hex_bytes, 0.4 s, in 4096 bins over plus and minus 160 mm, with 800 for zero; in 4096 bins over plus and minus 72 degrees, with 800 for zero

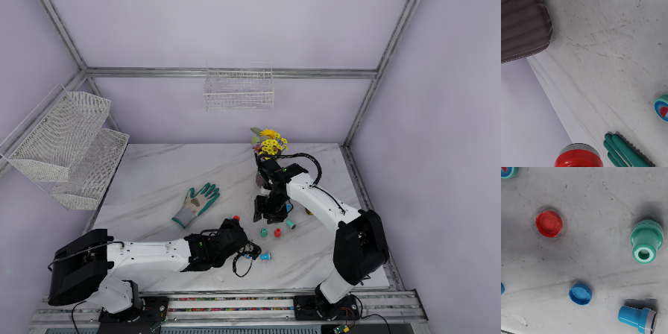R 48 727 369, -32 94 -8, 95 32 1, 50. L -47 745 364, 23 54 81, -46 79 -40, 17. Camera 866, 1 77 64, 100 -1 0

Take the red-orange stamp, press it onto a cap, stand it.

772B937586FCA606287DC83B85397260D9CE82BFFF
